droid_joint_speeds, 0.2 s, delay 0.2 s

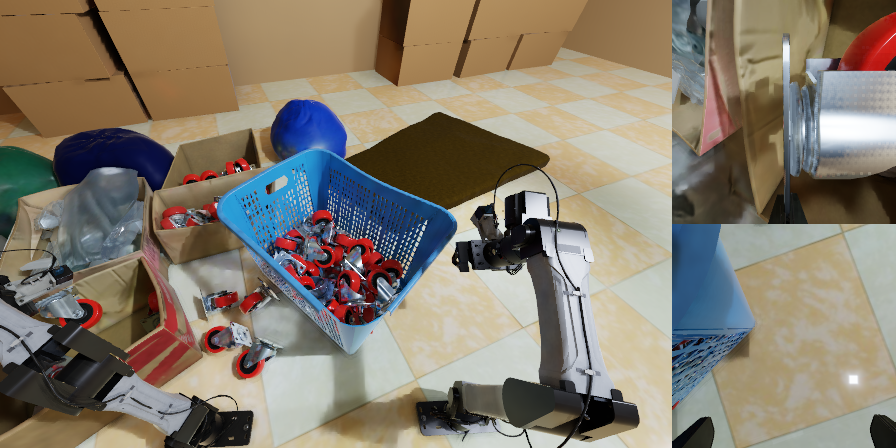R joints -13 78 98 -83 -7 -11, 279 -350 297, 46 2 -89, 1 -100 -2, 92. L joints 65 105 120 -79 8 107, 198 678 273, 31 34 -89, -62 -64 -46, 3. Camera -90 13 833, 68 -4 -73, -4 -100 1

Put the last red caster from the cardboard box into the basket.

[0.00, 0.00, 0.00, 0.00, 0.00, 0.00, 0.00, -0.26, -0.45, -0.03, -0.19, 0.18, -0.05, 1.00]
